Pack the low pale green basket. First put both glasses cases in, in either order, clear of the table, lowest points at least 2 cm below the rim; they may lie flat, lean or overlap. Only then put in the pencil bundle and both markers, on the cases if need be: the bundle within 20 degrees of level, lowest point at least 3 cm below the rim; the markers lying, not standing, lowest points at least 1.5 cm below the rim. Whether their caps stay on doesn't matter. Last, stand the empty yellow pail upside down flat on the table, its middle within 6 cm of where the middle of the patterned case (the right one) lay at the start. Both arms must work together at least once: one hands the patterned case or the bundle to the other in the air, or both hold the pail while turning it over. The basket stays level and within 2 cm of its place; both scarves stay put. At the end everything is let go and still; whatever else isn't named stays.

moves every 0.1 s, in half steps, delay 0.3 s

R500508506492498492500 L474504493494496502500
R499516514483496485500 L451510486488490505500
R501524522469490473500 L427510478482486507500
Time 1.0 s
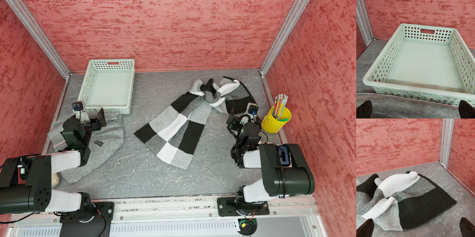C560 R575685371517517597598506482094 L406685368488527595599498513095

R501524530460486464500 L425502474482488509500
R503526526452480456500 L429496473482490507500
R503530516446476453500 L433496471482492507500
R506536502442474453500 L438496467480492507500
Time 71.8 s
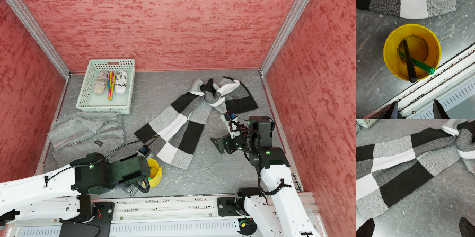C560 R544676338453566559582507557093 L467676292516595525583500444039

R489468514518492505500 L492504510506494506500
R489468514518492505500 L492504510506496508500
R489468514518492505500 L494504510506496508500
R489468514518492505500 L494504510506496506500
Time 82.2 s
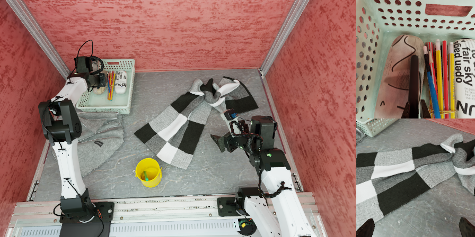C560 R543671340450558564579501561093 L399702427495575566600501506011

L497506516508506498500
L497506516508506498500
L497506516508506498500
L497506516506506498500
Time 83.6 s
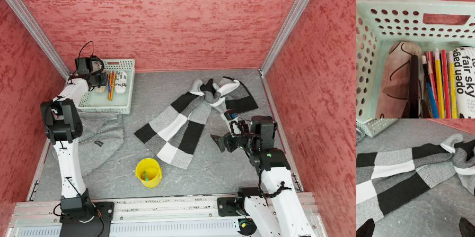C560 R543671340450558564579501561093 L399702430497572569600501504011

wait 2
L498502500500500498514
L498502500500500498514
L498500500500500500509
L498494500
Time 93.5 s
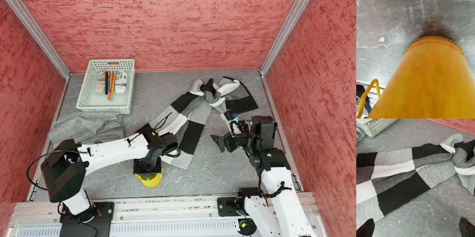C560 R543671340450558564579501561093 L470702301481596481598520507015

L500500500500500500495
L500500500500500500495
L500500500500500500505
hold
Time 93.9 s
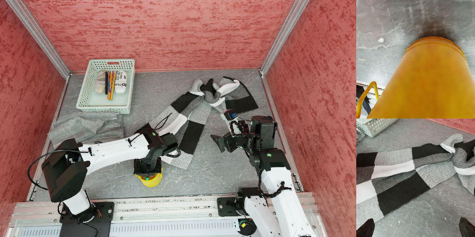C560 R543671340450558564579501561093 L470702301481596481598520507010

hold
hold
hold
hold
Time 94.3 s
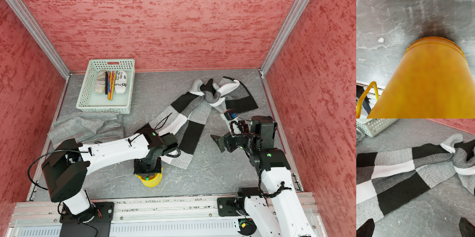C560 R543671340450558564579501561093 L470702301481596481598520507010

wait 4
L504474494
L507450488
L509418482502500496500
L505398474504500492500
L496380466511502480500
L492374460518504469500
L484372461522504463500
L481374469522504459500
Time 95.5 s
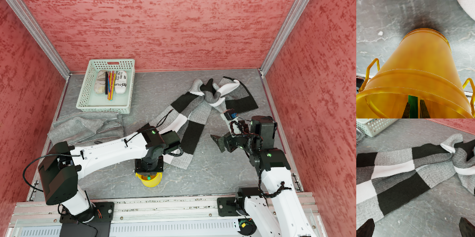C560 R543671340450558564579501561093 L474693300486598485599515506010

L484388509526502463500
L490400548530500465500
L497438604533494478500
L501470650535490490500
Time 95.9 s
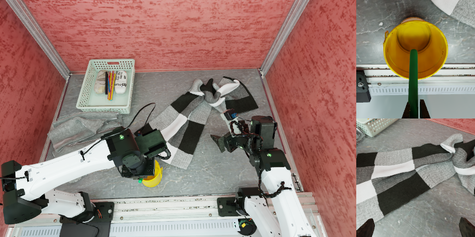C560 R543671340450558564579501561093 L473673295508600498600493503010

L496492678536490498500
L493500688538492502500
L477500687540494504500
L465492687540496506500
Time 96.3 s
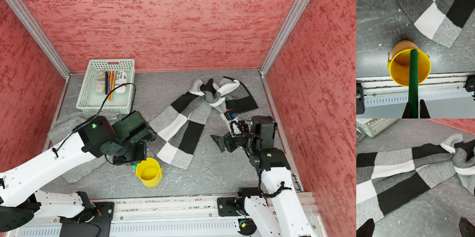C560 R543671340450558564579501561093 L471664309518598511598481508010

L453490686540496508500
L447492686540498510500
L437498681537498512500
L431500679537500512500
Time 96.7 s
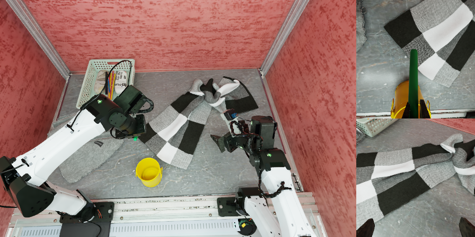C560 R543671340450558564579501561093 L465667336513596525598483514010

L427502681537502512500
L423504679537502514500
L425508681537506514500
L425512681539508514500
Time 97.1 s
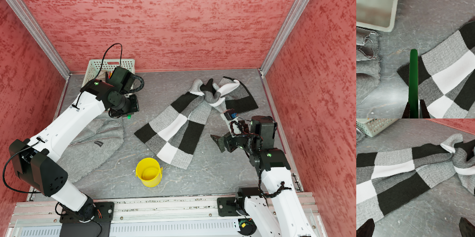C560 R543671340450558564579501561093 L452671364505592538598487517010

L427518681539512514500
L429524681539514514500
L431528677541516514500
L434530671541518512500
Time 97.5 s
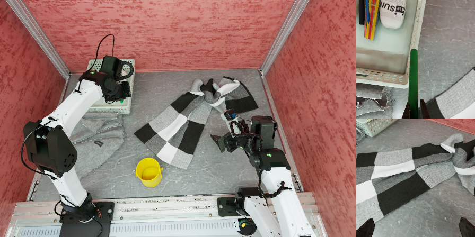C560 R543671340450558564579501561093 L440677386500588547598491516010

L437532653539518512500
L439528643540518510500
L454532620536516510500
L469536605532514508500
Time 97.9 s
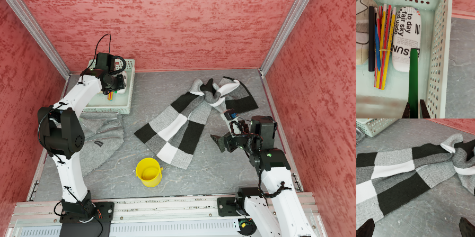C560 R543671340450558564579501561093 L427688408496583556599497511010

L486536583526510503500
L497534572522508501500
L499522558520506501500
L498510550518504499500
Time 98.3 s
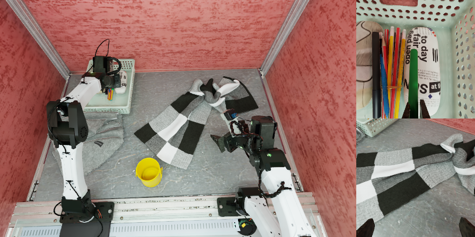C560 R543671340450558564579501561093 L419699422495578563600501506010

L498498540516504499500
L496496532514504499500
L497494526512504499500
L497494524510502498500
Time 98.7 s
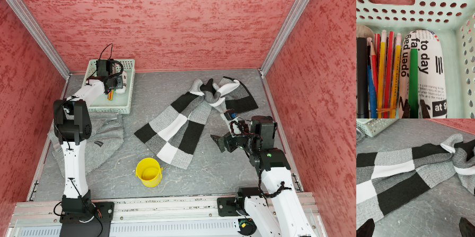C560 R543671340450558564579501561093 L419705427496575566600501505010

L495496522510502498500
L495496522510502498500
L495494522510502498500
L495496522510502498500
L495494522510502498500
L495494522510502498500
L495496522510502498500
L495494522510502498500
L495494522510502498500
L495494522510502498500
L495494522510502498500
L495494522510502498500
L495494520510502498500
L497494516508502500500
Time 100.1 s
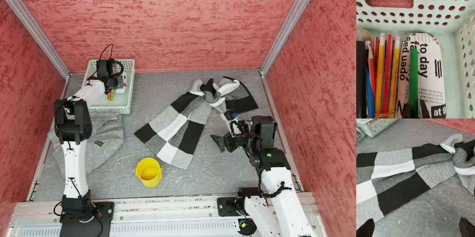C560 R543671340450558564579501561093 L419705428496574567600501504010

L500494510
L502494508
L502494506
L502496504
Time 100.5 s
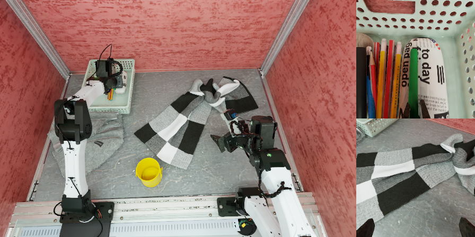C560 R543671340450558564579501561093 L418706430497572569600501503010

L502494504
L502494504
L502494504
L502496504502500500515
L502496504502500500515
L502496504502500500510
L502496504
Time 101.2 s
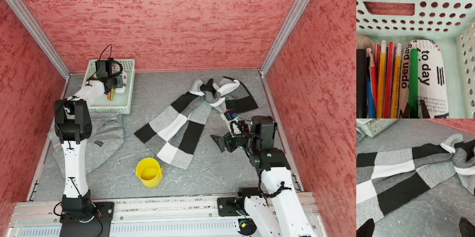C560 R543671340450558564579501561093 L418705430497572569600501503012

L502496504
L502496502
L498472490
L495448476
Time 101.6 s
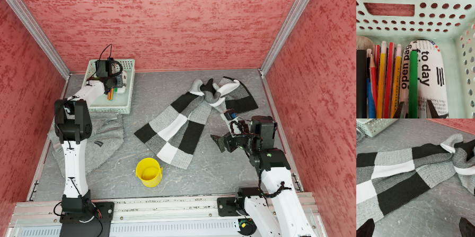C560 R543671340450558564579501561093 L418705430497572570600501503024

L502410450500502498500
L510372424498504498500
L550354410500510496500
L589356404500516496500
L623396392494522496500
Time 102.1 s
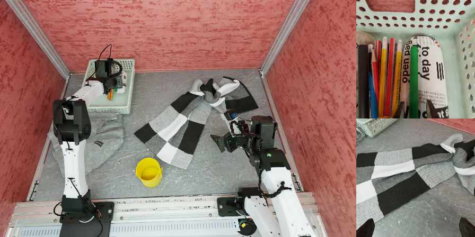C560 R543671340450558564579501561093 L418703427498573568600501503024

L650438381486528495500
L646466369480528495500
L631468362480526493500
L613460353482524493500
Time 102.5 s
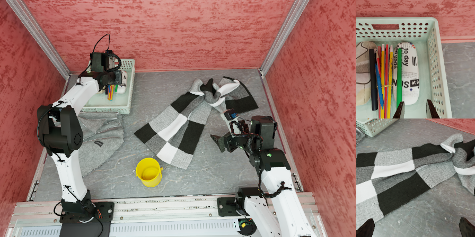C560 R543671340450558564579501561093 L430682415504571571600500495024

L605452349484524493500
L598452340484524495505
L592458334484526495505
L577472323482526497500
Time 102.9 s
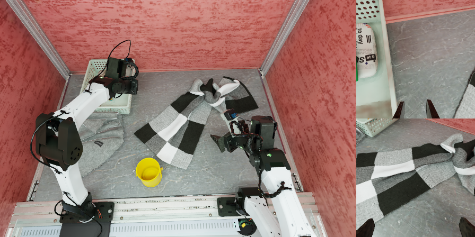C560 R543671340450558564579501561093 L452678397516576563598497479024

L565480317480526499500
L551486314480526501500
L541488312480526501500
L523496307478526501500
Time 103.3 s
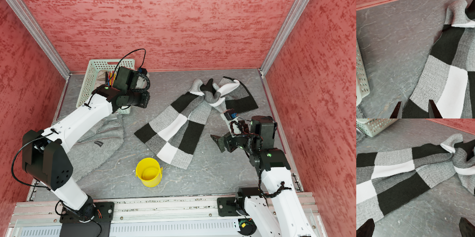C560 R543671340450558564579501561093 L469672374527579555593494463029

L511502306478526503500
L493512307478526505505
L483516309478528507505
L468524322478526509500
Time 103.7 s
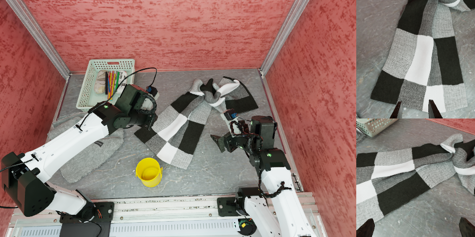C560 R543671340450558564579501561093 L479668344537582543584490447029

L460528336480524509500
L451532357481522511500
L448536371481520511500
L447534393483516511500
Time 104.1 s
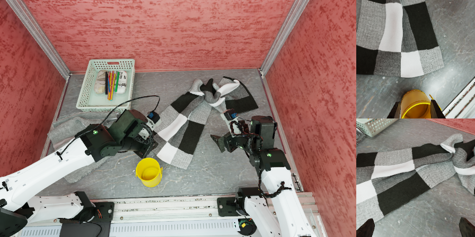C560 R543671340450558564579501561093 L479669320542585532575487435033

L448534407485514511500
L452530424488510509500
L455528436490508510500
L464522454492504508500
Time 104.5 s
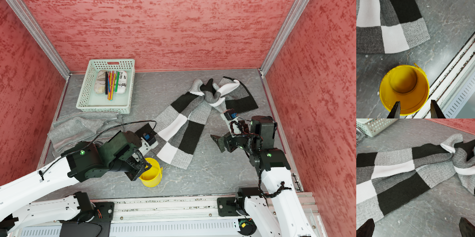C560 R543671340450558564579501561093 L475672302543587522567485427033

L471518469492502508500
L475516479494500508500
L477516481494500508500
L477516483494500508500
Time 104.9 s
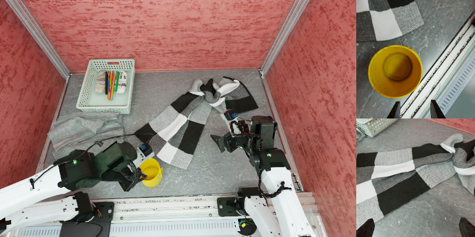C560 R543671340450558564579501561093 L471674295543588518564484424033

L479516483496500506500
L479514483496500506500
L479514483496500506500
L479514483496500506500
L479514483496500506500
L479514483496500506500
L479514483496500506500
L479514483496500506500
L481510485496498506500
L486506491
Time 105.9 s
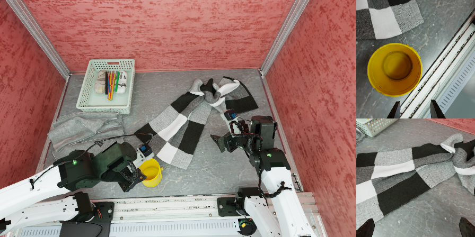C560 R543671340450558564579501561093 L471674295542589517563484424033

L492504496
L496504500
L496502500
hold
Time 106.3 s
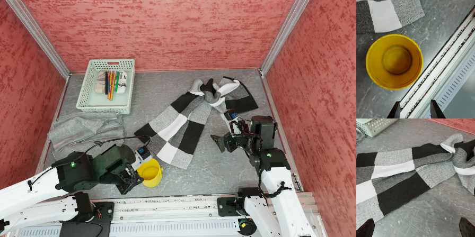C560 R543671340450558564579501561093 L469675293541590516564484425033

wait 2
L512512503499506512500
L524522507501512522500
L542536510500520534500
L553536515504524538500
L539518516507520524500
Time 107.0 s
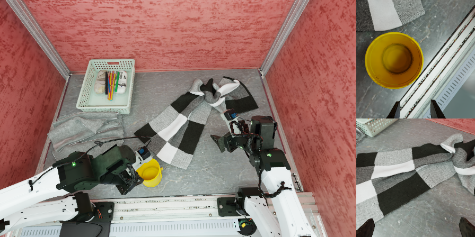C560 R543671340450558564579501561093 L469677292538591514564485425033

L529518515509516516500
L519520517510512510500
L523526515510510510500
L527526515508510508500
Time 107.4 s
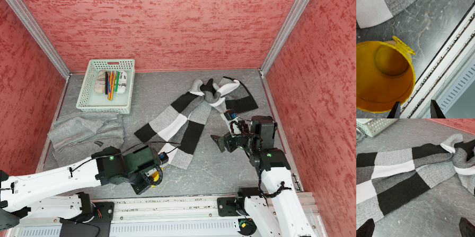C560 R543671340450558564579501561093 L476684292521597508558494419033

L523514515508508504500
L519510515508506500500
L515510515508504498500
L515514515506502498500
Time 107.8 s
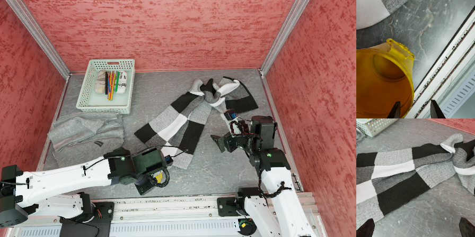C560 R543671340450558564579501561093 L477689293515599507554498416033

L509520512
L506524510
L506526510
L506522510
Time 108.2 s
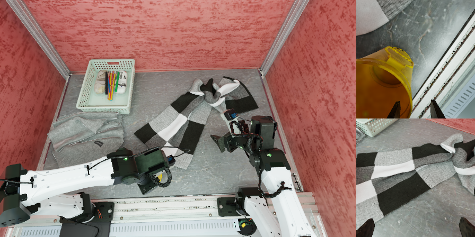C560 R543671340450558564579501561093 L479690294517598509554498416033

L506516510
L504510510
L502508510
L500508508
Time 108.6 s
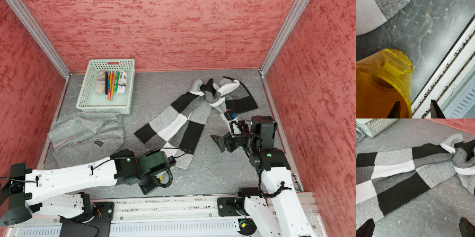C560 R543671340450558564579501561093 L480693294516598509554498416033

L500508508504502504494
L500508508504502504494
L500508508504502504488
L500508508504502504488
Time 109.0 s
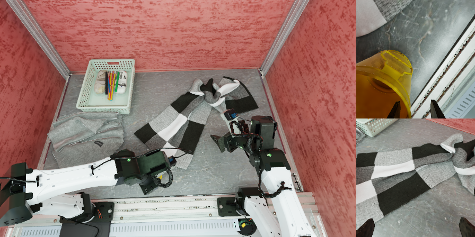C560 R543671340450558564579501561093 L480693294517598509554498416032

L500508508504502504488
L500506508504502502490
L500502506502502500492
L500500502500502500495
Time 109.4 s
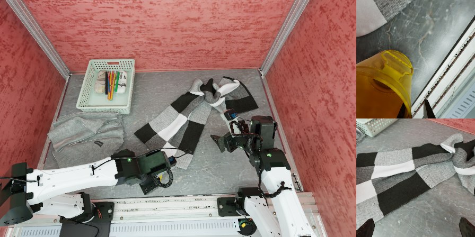C560 R543671340450558564579501561093 L480693294516598509553499416016

L500502500500500500495
L500502500
hold
L498502500500500500504
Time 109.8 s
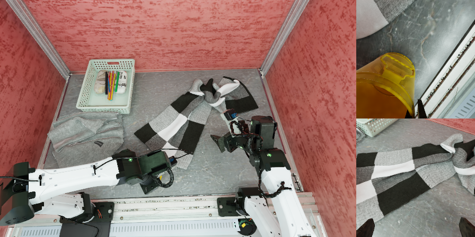C560 R543671340450558564579501561093 L480694295516598510552500415005

L500502502
L500502502
L500502502
R494500500496504510500 L502472502500498500500
R488500499491506522500 L504442504500496498500
R476502497484512535500 L513414523497482484500
R468504496480514547500 L526398541495468470500
R464502494475516553500 L525410557492456458500
R464496496475516557500 L527420563488450449500
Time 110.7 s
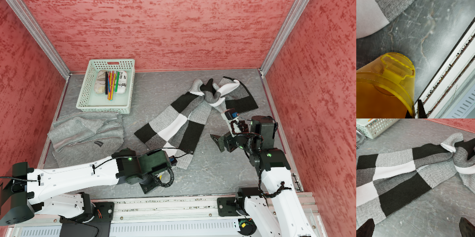C560 R543671340449558564580505559093 L481691295516598510553500415005

R462492498475516559500 L531422572489450441500
R462492498473516559500 L540418578491450434500
R462492496471514559500 L542410584495452428500
R464490498471514559500 L540404586498454426500
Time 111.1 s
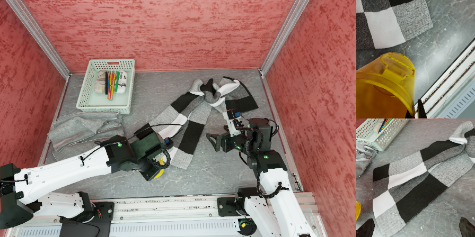C560 R538673339441553562581531550093 L482681305528595513569490428005

R466490496469514559500 L538404590498456424500
R466488496469514557500 L538404592498460422500
R466486496469512557500 L540406592496464418500
R468486496469512557500 L544404592496468414500
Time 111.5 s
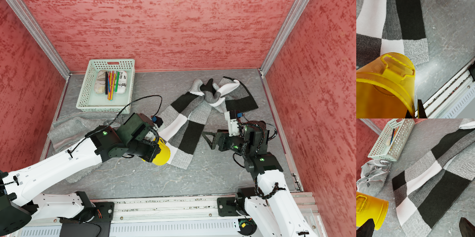C560 R533674338433545559572559537093 L485673319548585521580467450005

R470488497467512555500 L546406592496476410500
R472486497465510554500 L548406590496482408500
R472484497465508554500 L546420582494492410500
R474486497465508554500 L545432570492500410500
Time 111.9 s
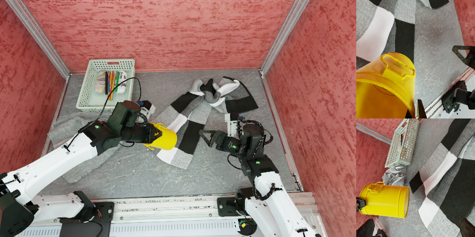C560 R529675337426537557556581520093 L487667333566568531575440471005

R474488495465508552500 L540442548492510416500
R474486493466506550500 L533442530496516420500
R478484495470506547500 L526442509497524428500
R482482495472504543500 L518444495501526434500
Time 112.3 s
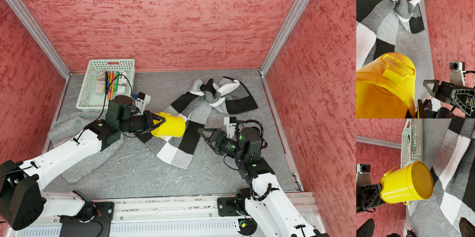C560 R525675335421528554534594501093 L490667346582545535552416486005

R486484495476504537500 L511446482505528442500
R488484493480502533500 L503450474506528450500
R490486494487502527500 L499448472508526460500
R492488496489500521500 L497448474512522469500
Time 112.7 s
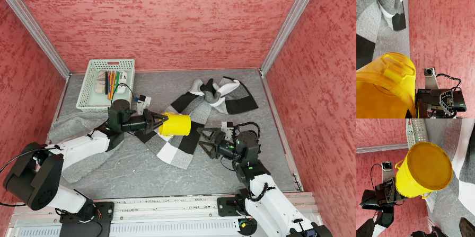C560 R522675334417520552513598483093 L492670349593523529526403496005

R494488498495500514500 L499448480513518477500
R496490500500500508500 L499454486515514483500
R498494498 L498460490513510487500
L496468494510508490500
